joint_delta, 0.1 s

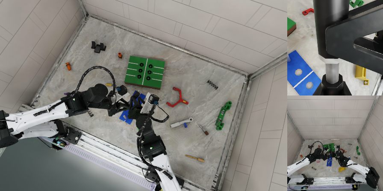R joints 47 68 44 5 6 43, 287 -23 253, 72 61 -33, -33 71 62, 37. L joints -40 75 53 -16 20 -11, 249 9 205, 33 -74 -59, -72 -60 34, 22. Camera 128 -128 1012, 24 10 -97, 40 -92 0

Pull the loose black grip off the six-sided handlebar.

R493510514505488491501 L500500500500500500478
